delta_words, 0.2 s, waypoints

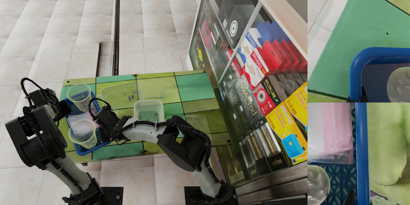R -201 793 344, -44 85 30, 85 29 43, 10. L -422 790 468, -5 80 60, 85 -28 44, 4. Camera 825, 2 84 55, 100 -2 0

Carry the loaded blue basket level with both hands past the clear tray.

R left 3 down 4 away 11 tipaway 3 cw 3 close 10 L up 2 away 16 tipaway 3 cw 1 tipleft 1 close 4
